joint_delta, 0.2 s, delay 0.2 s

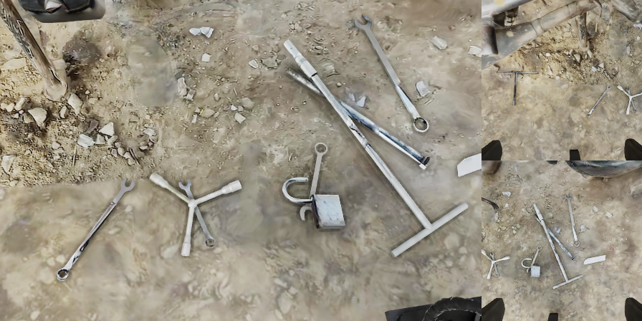R joints -14 76 99 -84 -7 -12, 272 -327 516, 49 0 -87, 0 -100 0, 94. L joints 12 76 98 -84 6 12, 272 321 509, 47 -1 -88, -3 -100 0, 94. Camera 0 -5 698, 42 -9 -90, -15 -99 3

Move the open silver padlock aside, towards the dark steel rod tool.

R514441379550509502500
